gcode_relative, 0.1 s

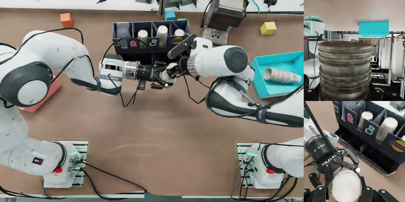R 364 -28 324, 40 35 -85, 66 -75 0, 51. L 361 -37 236, -15 -99 0, 99 -15 0, 74. Camera -34 79 1033, 32 -2 -95, 0 -100 2

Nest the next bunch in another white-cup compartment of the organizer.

T1 G91 G1 X0.0 Y0.0 Z0.0 A-0.1 B-0.5 C0.0 S11.2
T2 G91 G1 X0.1 Y0.0 Z0.5 A0.0 B0.0 C0.0 S87.6
